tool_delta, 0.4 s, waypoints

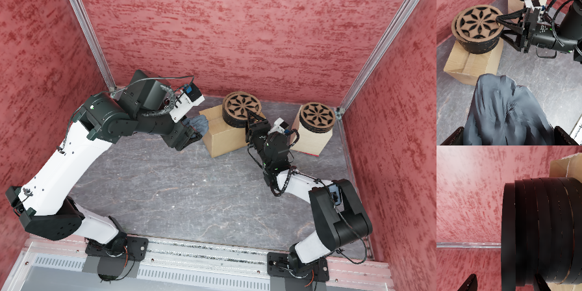R 129 668 572, -33 -1 94, -1 100 1, 50. L -60 523 412, 59 69 42, 58 0 -82, 74. Camera 904, 2 83 56, 100 -3 0

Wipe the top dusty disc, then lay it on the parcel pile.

R498505464492506500501 L500500500500500500459
